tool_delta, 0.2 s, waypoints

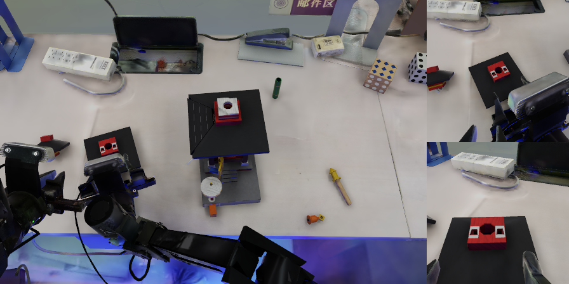R -237 786 375, -31 26 92, 95 1 32, 64. L -287 638 285, 13 57 81, 99 0 -15, 18. Camera 862, -1 88 48, 100 1 0

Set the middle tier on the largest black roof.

R497500513500500499501 L501499500500500500499
